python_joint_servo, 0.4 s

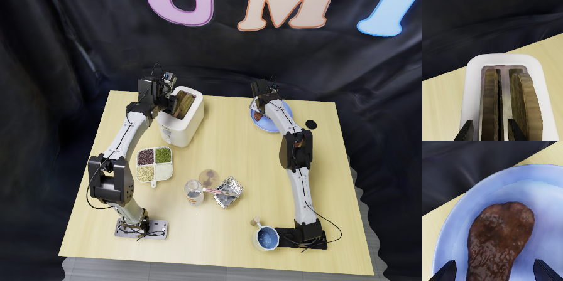R joints 17 149 133 -49 22 42, 588 -192 46, 48 -24 -84, -49 -87 -3, 75. L joints -6 98 82 -25 12 10, 483 225 226, 71 -27 -65, -36 -93 -1, 35. Camera -100 44 1002, 46 1 -89, 6 -100 1
right.servo_j([0.303, 2.604, 2.323, -0.854, 0.376, 0.735])
right.gripper.move(0.075)
left.servo_j([-0.105, 1.714, 1.436, -0.444, 0.201, 0.178])
left.gripper.move(0.035)

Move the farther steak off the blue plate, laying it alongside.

right.servo_j([0.305, 2.590, 2.206, -0.747, 0.377, 0.736])
right.gripper.move(0.072)
left.servo_j([-0.118, 1.783, 1.378, -0.326, 0.189, 0.167])
left.gripper.move(0.034)
